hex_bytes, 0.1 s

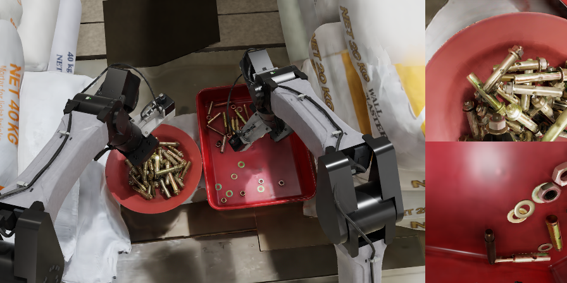R 141 777 422, 25 94 23, -53 -7 84, 28. L -158 752 349, 19 96 18, 73 -1 -69, 9. Camera 934, -1 90 44, 100 2 0

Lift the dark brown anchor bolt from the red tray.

8077FE800800800800B18800800800800800800FFF
